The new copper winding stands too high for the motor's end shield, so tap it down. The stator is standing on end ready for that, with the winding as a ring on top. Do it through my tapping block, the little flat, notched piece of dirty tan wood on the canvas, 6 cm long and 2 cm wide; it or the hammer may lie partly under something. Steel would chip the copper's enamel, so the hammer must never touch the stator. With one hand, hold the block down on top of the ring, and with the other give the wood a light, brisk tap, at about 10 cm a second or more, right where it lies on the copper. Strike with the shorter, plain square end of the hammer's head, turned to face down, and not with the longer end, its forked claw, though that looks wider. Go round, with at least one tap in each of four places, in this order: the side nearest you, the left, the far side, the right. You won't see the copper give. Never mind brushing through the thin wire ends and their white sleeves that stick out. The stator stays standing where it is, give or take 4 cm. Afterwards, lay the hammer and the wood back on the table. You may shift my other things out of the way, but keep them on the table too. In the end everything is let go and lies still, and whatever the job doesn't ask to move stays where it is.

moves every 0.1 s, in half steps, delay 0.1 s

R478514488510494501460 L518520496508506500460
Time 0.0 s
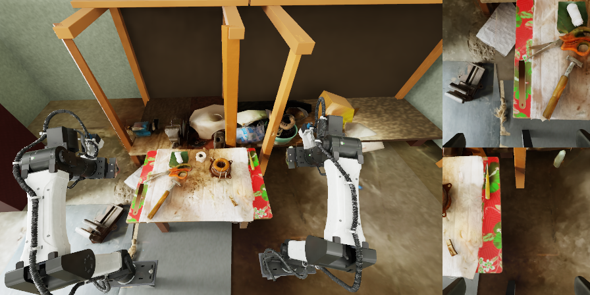C549 R573640357497586551600500506094 L395644346496588548600500508094

R457526474520490501460 L536540495516512502460
R439532465532484502471 L549554494526518503476
R433512472547484502490 L554540506538522504500
R436506485554484506495 L550532522545522504500
R435510495554484508500 L551530532545522502500
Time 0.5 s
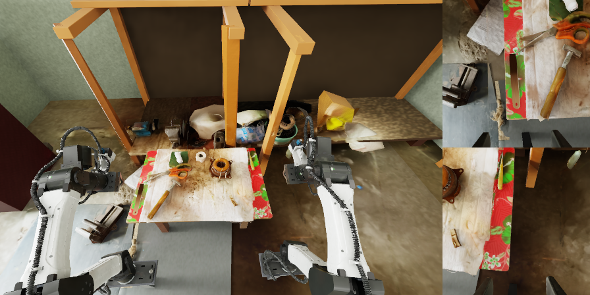C549 R563651348491582557599499516046 L401657342499586552600501500052

R435512503555484512500 L554532539544524499500
R434510507556484515500 L555532543544524497500
R436510516554488516500 L552530545540522496500
R438510523549490517500 L551528549538522496500
R442510532543492518500 L549528550536520495500
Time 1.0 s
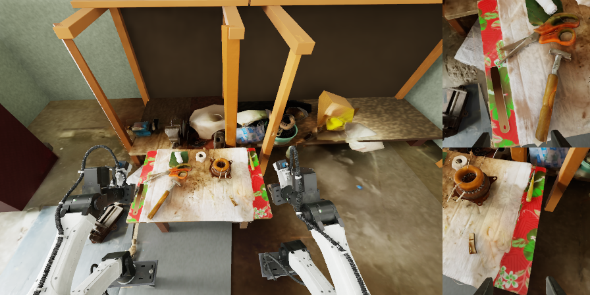C549 R549663343476565572595500532046 L410672344507577563599503486052

R447514536537494518500 L549530550535520495500
R449514536532494519500 L547530548533520494500
R446514533530494518500 L549528548531520494500
R444514533526494517500 L549530548529520493500
R442514530525494517500 L552534547526520495500
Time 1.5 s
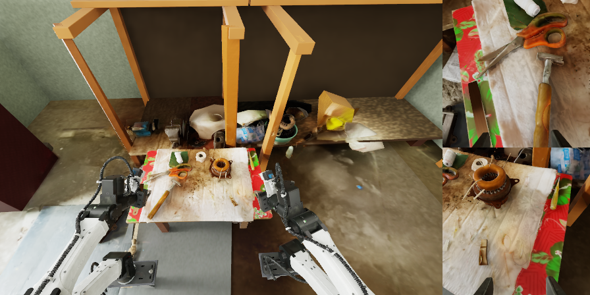C549 R538677345465557575591501541046 L418686349515571569597503476052

R444514531525496517500 L550538546524520494500
R444522531521496514500 L550536544524520494500
R443524528521496514500 L548538544522518494500
R441520528523496516500 L548536539522518494500
R441518526523496516500 L541540534516516494500
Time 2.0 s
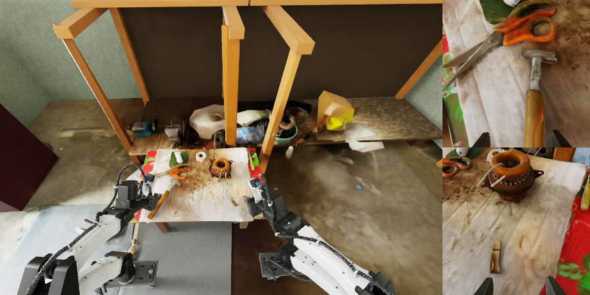C549 R528690346458555573587501549046 L425701353522569569594503467052

R440514525524496519500 L535542526510514494500
R442512524523496516500 L527544515501510496500
R442514522523498516500 L520548503494508498500
R458488524522500518500 L516528502497508497500
R467482524520502518500 L514510504501506496500
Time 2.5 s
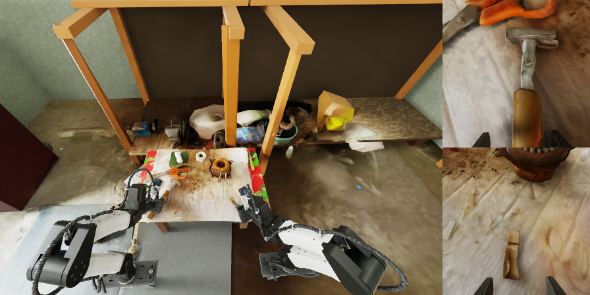C549 R519707345455557568583499555046 L428714354525573564593501463052

R473482524517504515500 L514498504505506497500
R477504515510502509500 L512498501503506497500
R483500508508502508500 L512498501503506497500
R492494508506504508500 L512498501503506497500
R492490508506504508500 L510498501503506497500
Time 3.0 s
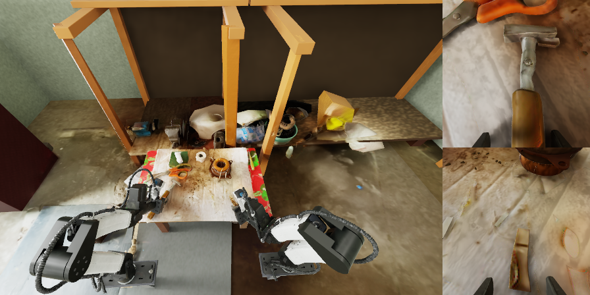C549 R517711346454556569583499556046 L429715355525573564593501462052

R494498507503504505500 L508498500
R497504503501504502500 L506498500
R497502503501504502500
R497502503501504502500
R497504503501502502500
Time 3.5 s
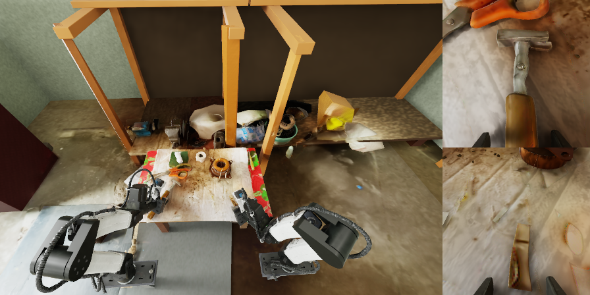C549 R517714345455558568583498556046 L430714355528571564592500460052

R499508502500502500500
R502508501
R502508499
R503508497
R503508497
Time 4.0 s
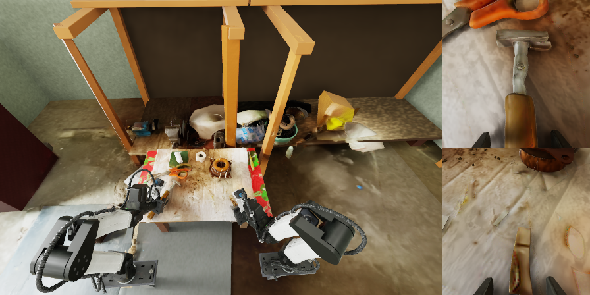C549 R516714346455557569583499556046 L430714355528571564592500460052

R505508497
R505508497
R505508497
R505508497
R505508497
R505508495
R505506495
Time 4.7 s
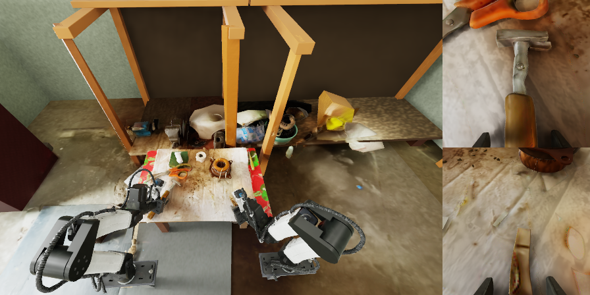C549 R516714346455556569583499555046 L430714355528571564592500460052

R505508495
R505508495
R505506497
R505506497
R503506497
R503506497497500497460 L498500499499498502460
R503506497497500497460 L498500499499498502460
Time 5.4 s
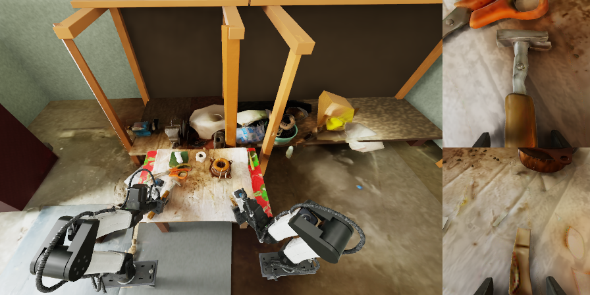C549 R516714346455556569583499555035 L430714355528571564592500460042

R505508497497502497476 L498500499499498502468
R505506497499502498482 L498500499500498500480
R505506497499502498482 L498500499500498500480
R505506497497500497482 L498500499500498500480
R505506497
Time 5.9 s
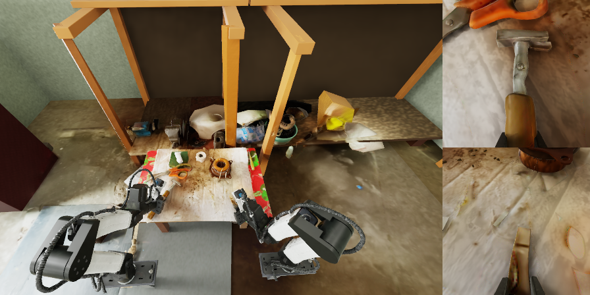C549 R516714346455556569583499555019 L430714355528571564592500460020

R504506499
R499486502503500503490 L500472508511500499490
R494466507508500508490 L502444515521500497490
R489446510513500514490 L510418525527500491490
R485428517520500520490 L517398538533498484490
R477408525526500526490 L531402547529498470490
R471394530529500530490 L543404555524496457490
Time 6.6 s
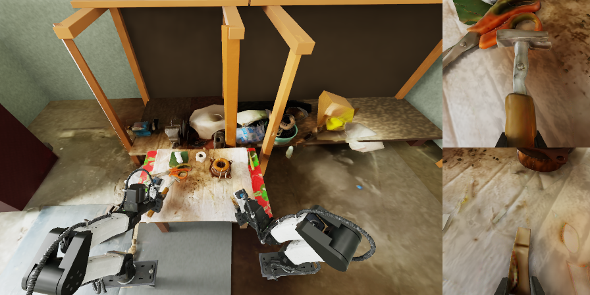C549 R517712345455556570584499555019 L431707356529565570592501460020

R471386532531498531490 L557402565519500445490
R470382534531498531490 L569394574519502437490
R471380538530494527490 L573396575515504434490
R470376542531490523490 L577400568514506433490
R468370551530486518490 L577398562512510433490
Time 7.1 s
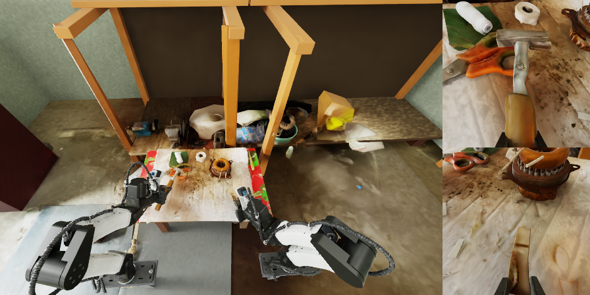C549 R516702347452546575584501554019 L439700362543555572590476464020

R462368556529480514490 L577396560510512432490
R459378560526474505490 L576394557508514432490
R461388560521470499490 L575392551507516434490
R459400562516466494490 L573394544505520435490
R457414561510464492490 L573394538502522436490
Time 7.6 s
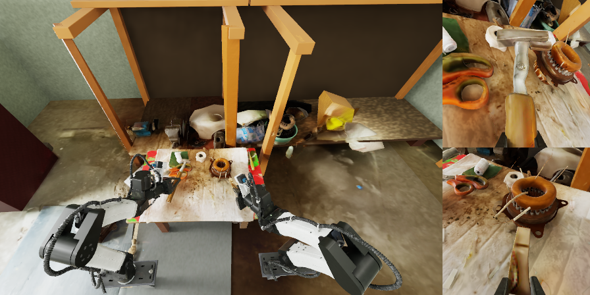C549 R515690357449543574581497558019 L451693369561542567576444466021

R457426559506462491490 L572398533500526438490
R459428555506462491490 L571400527499528440490
R459428555508462494490 L569402520497530441490
R458428557509462496490 L564404515496532443490
R459430560509464498490 L561408510493536447490
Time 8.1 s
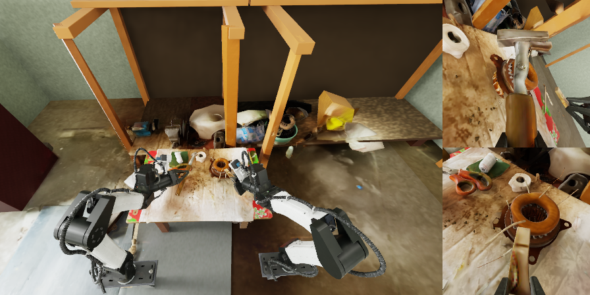C549 R512686368444554563572493569019 L462685373578526557550419468021

R461430562506464500490 L561412506493538448490
R463446554506468502490 L556418498489540454490
R465460545503472503490 L554424492490540458490
R471466530507476506490 L537432491496532468490
R475468524509480506490 L534440488497532472490
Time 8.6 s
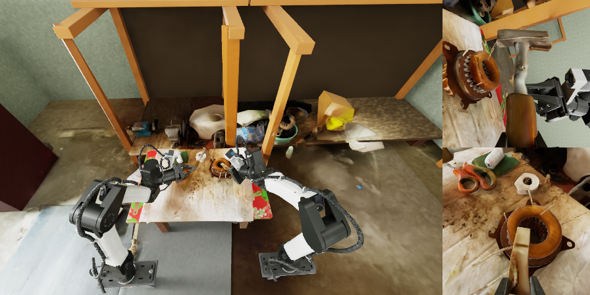C549 R509686376441562551562495579019 L472678373591510540521405476021

R476460527512484509490 L528448489496532476490
R475456531512486509490 L529452491497532479490
R477452533515488512490 L522458494502524484490
R480448530515488512490 L519462491502524486490
R481448526517490513490 L517464490502524486490
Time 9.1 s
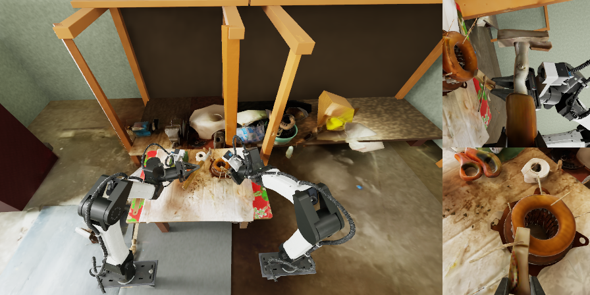C549 R508690376441567545559498581019 L477674371596503526507401485021

R481450524517490513490 L519468491499526487490
R479452523517490513490 L520472489499526487490
R481452524517490513490 L515472491503520490490
R481452524517490513490 L509472496506514491490
R481452524517490515490 L504472501510510494490
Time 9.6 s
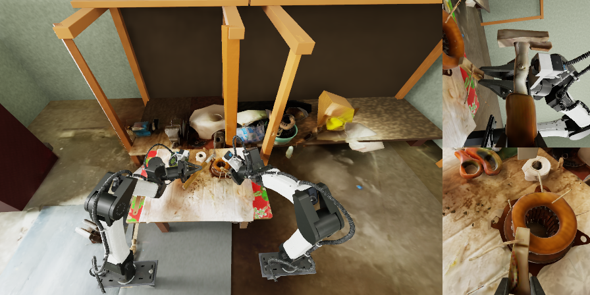C549 R508691376441568544558498581019 L480673369599499516500400493021

R479452523517490515490 L503474503514508495490
R481452524517490515490 L503478505514506495490
R481454524515492512490 L502480507514504495490
R483456525516494510490 L500482506511502497490
R486462523514496508490 L499488504507502498490
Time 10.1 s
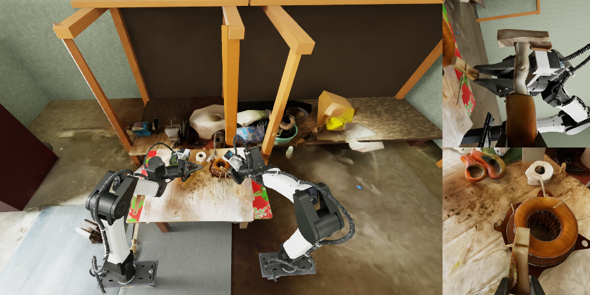C549 R507688376438565543556499583019 L480671369599497513498401490021

R492476514511498505490 L498494501
R496490507506500502490
R499496504 L497502503
L499504504
L499504504
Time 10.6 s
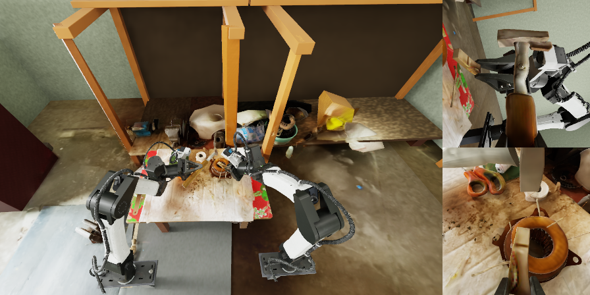C549 R506684379435561546554496584019 L480670369599495511497401487021

hold
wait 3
R502526501494502498490 L506514493496500501490
R502544499490502497490 L511526489493500502490
R502558499486502496490 L514534487491500504490
R503558497486502498490 L514538485489498503490
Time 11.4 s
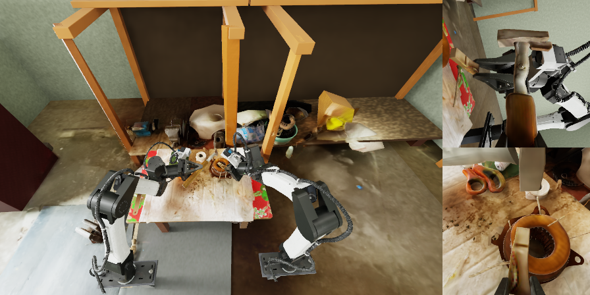C549 R506687379435562544554497584019 L481671369599496511497401488021

R503540495490502499490 L512532487491498502490
R504526493494502500490 L509534488491496504490
R504516491 L508534492491494502490
R504516491 L509532490491494502490
R505518489494502500490 L509534490491494502490
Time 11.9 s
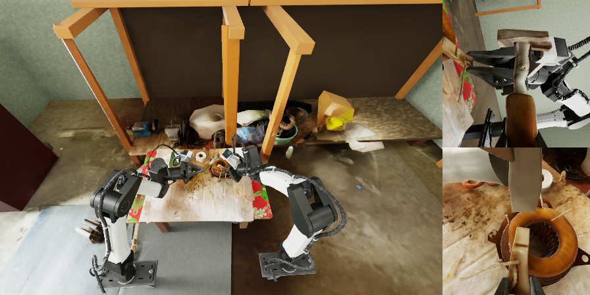C549 R505691380436563543554498584019 L483675367600497509498400492021

R505518489494502500490 L507530489491494502490
R507520489494502500490 L507528489493494502490
R505516489494500500490 L507526489493496502490
R504510493 L504524491495496503490
R504510493 L504520493496496501490
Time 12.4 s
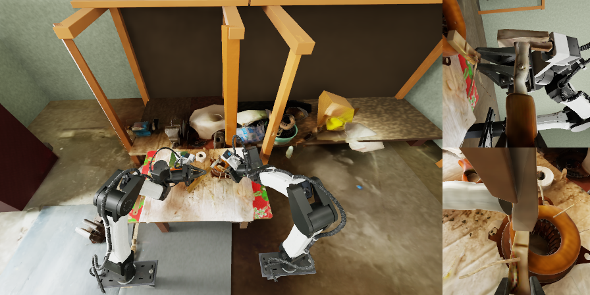C549 R505692379436563543555499584019 L484678366600499509499400495021

R504510493 L502516494496494501490
R504508493 L502516494498494501490
R503508495 L500512492
R502508494 L500512492
R502508494 L502508494
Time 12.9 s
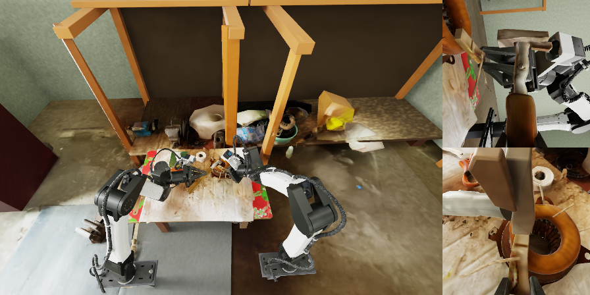C549 R506692379435563543555499584019 L484680365599499511500400497021

R502508494
R502508494
R502508494
R502508494
R502508494
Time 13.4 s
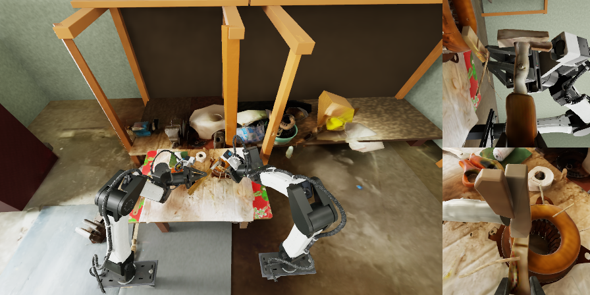C549 R506692379435563543555499584019 L485681365599500512500400498021

R502506494
R502508494
R502506494
R501506496
R501506496
R501506496
R501506496
R501504496
R501504496
R501504496
R501504496
R501504496
R501504496
R501504496
R501504496 L500528500491502502490
R501504498 L500556500484502504490
R501504498 L500584500477502508490
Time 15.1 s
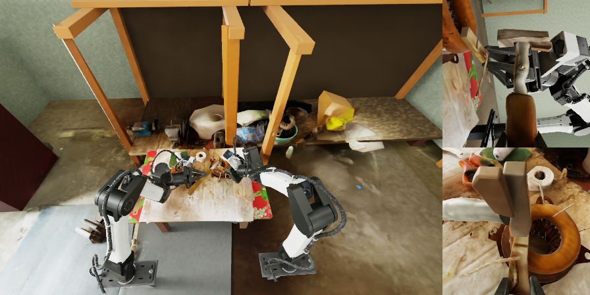C549 R506692379435563543555499584019 L485681365599500512500400497021

R502504499 L500608500470502511490
R502504499 L498552499484500504490
R501504498 L500504500491500502490
R501504498 L500484500492500500490
R501468498508500502490 L499438496505502497490
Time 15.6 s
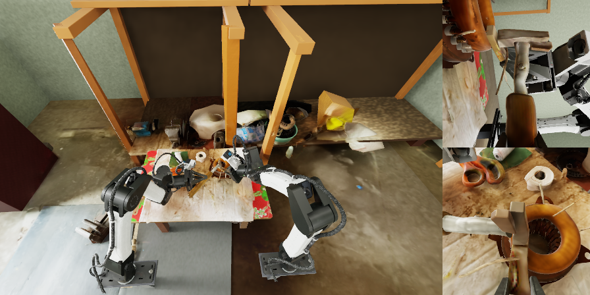C549 R506692379435563543555499584019 L485687365599501512501400498021

R502432499517500507490 L498392493517502492490
R487422517517500507490 L490388508521498491490
R473416538521500508490 L484416523514494493490
R462412558527498509490 L483458533505492497490
R454416573528498510490 L479482540498492499490
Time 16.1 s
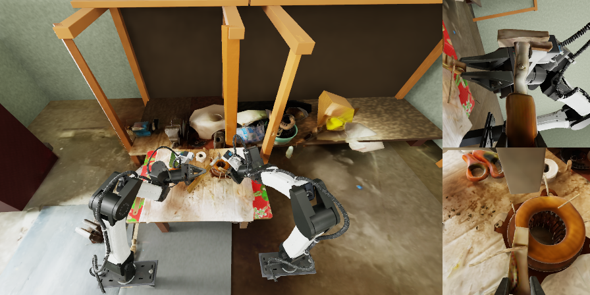C549 R507691377436566539555503584019 L484672365599495512497401486021

R451424574528498510490 L476488543496490499490
R452428570529498508490 L477494541494490500490
R456430565530500510490 L480498536492490500490
R464426559532500511490 L486500529492492500490
R470432550530500510490 L489504524490494499490
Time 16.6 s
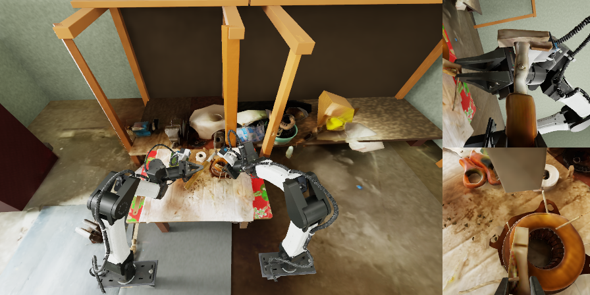C549 R502691382437568537553504585019 L481671368599494516497401484021

R474436545528502510490 L491508520489494501490
R477442541528502510490 L491512518487496501490
R477446539527502509490 L490516516487496503490
R478452538525502509490 L490520514485494502490
R478452538525502509490 L490518514485496502490
R478452538525502509490 L490518514485496502490
R478452538525502509490 L490518514487496503490
R478452538525502509490 L490518514487496503490
R478452536525500509490 L490518514487496503490
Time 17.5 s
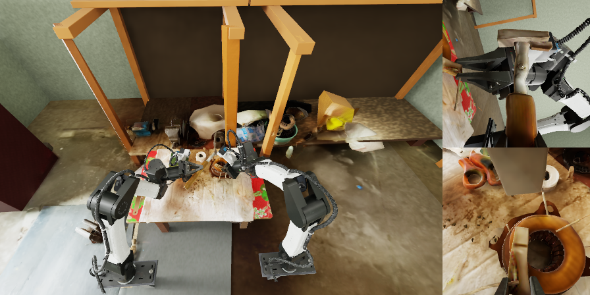C549 R502691382437569537553503584019 L481671369599495516497401485021

R482452537524500511490 L490516514487496501490
R484452535522500510490 L493514513489496501490
R487454534522500510490 L496512507492498500490
R490458530520500509490 L500510506492498500490
R492470523514500508490 L501508504
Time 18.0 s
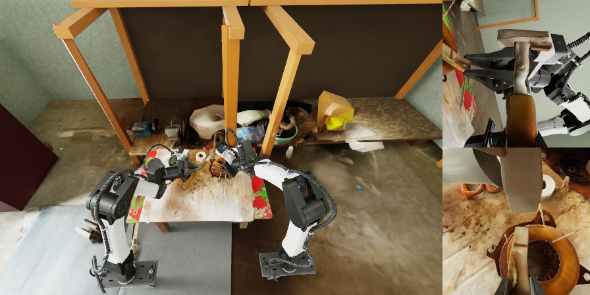C549 R500689384437566540553500584019 L480672370598496517498401489021

R496478514509500504490 L501506504
R498486508505500503490 L501504504
R499492504
R502496501
hold
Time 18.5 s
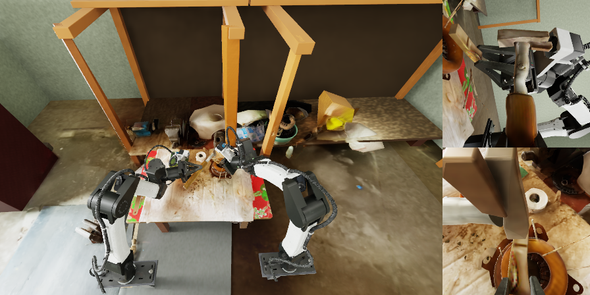C549 R499686387435562544554496584019 L480674370598497518498400492021

L500496500
L501496498
L501496498
L501496498
hold
R499498496
R499500496
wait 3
R501512498 L499508502499500502490
R501522496496500499490 L499516504498500501490
R501530496494500498490 L498524506495500503490
R499536496492500498490 L498528508495500503490
R501540496492500498490 L496528507495500503490
R501546496490500497490 L496524507495500503490
